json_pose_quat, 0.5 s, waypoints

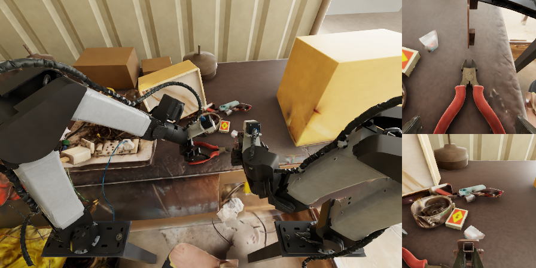R 273 -128 94, 97 9 -22, 9 -100 2, 8. L 278 -9 42, 7 -78 -63, -99 -10 2, 92. Camera -79 4 557, 62 0 -78, 0 -100 0
{"right": {"position": [0.273, -0.128, 0.094], "rotation": [0.022, -0.780, -0.042, -0.625], "gripper": 0.008}, "left": {"position": [0.278, -0.009, 0.042], "rotation": [0.295, 0.672, -0.602, 0.315], "gripper": 0.092}}

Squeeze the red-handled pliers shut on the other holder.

{"right": {"position": [0.272, -0.125, 0.092], "rotation": [0.022, -0.779, -0.040, -0.625], "gripper": 0.000}, "left": {"position": [0.278, -0.010, 0.036], "rotation": [0.296, 0.671, -0.602, 0.315], "gripper": 0.093}}
